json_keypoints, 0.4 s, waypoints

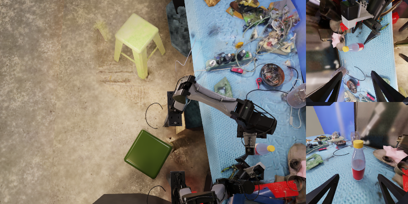R 377 -72 145, 74 64 -21, 65 -76 0, 92. L 321 41 280, 46 -34 -82, -85 10 -52, 69. Camera -133 -22 1290, 1 22 -97, 100 -2 0
{"right": {"points": [287.8, -148.6, 170.2, 340.1, -29.5, 145.4, 413.1, -114.0, 144.9]}, "left": {"points": [265.9, 80.9, 378.8, 283.5, 45.2, 257.2, 359.2, 36.1, 303.5]}}

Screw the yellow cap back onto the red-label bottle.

{"right": {"points": [291.4, -149.4, 165.7, 340.7, -29.4, 139.2, 415.6, -112.4, 138.6]}, "left": {"points": [266.0, 80.8, 378.9, 283.4, 45.3, 257.1, 359.3, 36.0, 303.6]}}
